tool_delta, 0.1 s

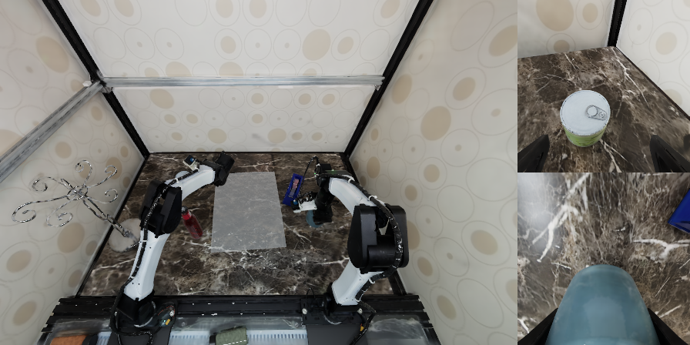R 242 722 380, 0 100 1, 1 -1 100, 73. L -297 693 572, -80 39 46, 46 -12 88, 95. Camera 797, 1 77 64, 100 -1 0

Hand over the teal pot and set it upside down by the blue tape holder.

R501496498503500497490 L488484510507505513501
